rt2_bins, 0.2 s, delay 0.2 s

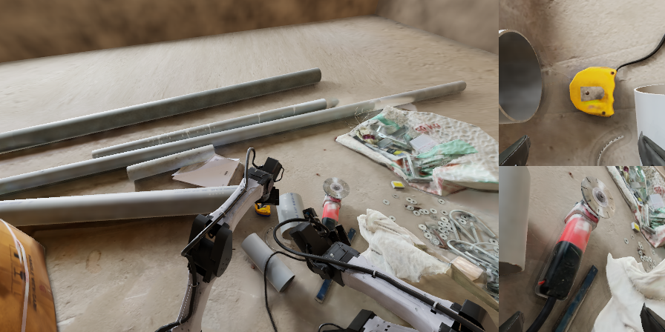R 279 -213 163, 71 -46 -54, -6 -80 59, 91. L 456 -8 124, 38 -1 -92, -10 -99 -3, 88. Camera -65 41 861, 70 -1 -72, -6 -100 -4

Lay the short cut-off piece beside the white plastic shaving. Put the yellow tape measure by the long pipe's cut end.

0 128 128 128 128 128 128 0 129 128 127 129 128 128 9
